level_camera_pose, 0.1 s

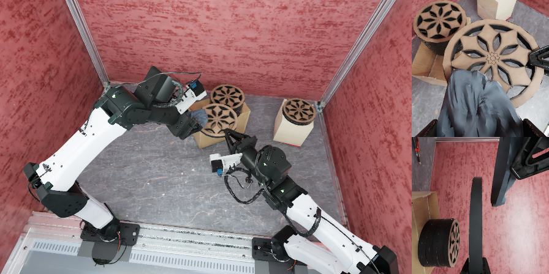R 85 590 418, -57 1 82, 0 -100 1, 9. L -27 550 436, 58 72 39, 56 -1 -83, 74. Camera 904, 2 83 56, 100 -3 0
R521648354443501582500400501009 L493638359558572539556499417074

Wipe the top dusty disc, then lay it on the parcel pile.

R522646355443499583500400499000 L502642365559570541557500418032
